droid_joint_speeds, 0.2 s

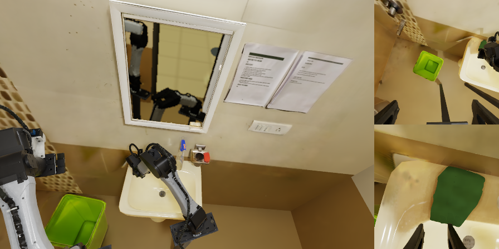R joints 28 146 72 10 23 30, 443 -73 43, 54 -16 -83, -16 -98 9, 31. L joints 12 76 99 -83 6 12, 275 269 519, 50 0 -86, -3 -100 -2, 93. Camera -146 18 1177, 57 -32 -75, -31 -94 16

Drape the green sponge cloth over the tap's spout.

[-0.02, 0.18, 0.20, -0.03, -0.01, -0.02, 0.65, 0.00, 0.00, 0.00, 0.00, 0.00, 0.00, 0.00]
